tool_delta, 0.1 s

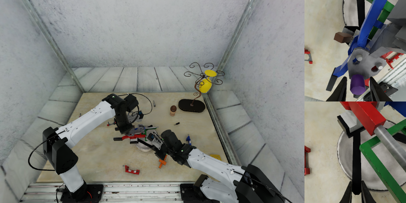R 9 708 261, -62 71 33, 47 0 88, 15. L -148 621 325, 1 100 0, 55 0 -84, 33. Camera 792, 0 75 66, 100 0 0

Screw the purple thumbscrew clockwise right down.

R500500500500500500485 L497498500501499499501
